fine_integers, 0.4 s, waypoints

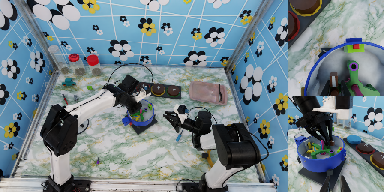R 324 -140 111, 50 86 -13, 87 -50 0, 15. L 375 3 97, 26 -39 -88, -83 -56 0, 16. Camera -93 -31 884, 56 1 -83, 2 -100 1
32448,-13953,11094,-17021,-9791,-14937,1526,37535,336,9710,25150,-13298,6279,1611

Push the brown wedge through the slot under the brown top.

32453,-13952,11119,-17023,-9781,-14930,1445,38088,-8,9991,25006,-13260,6708,1530
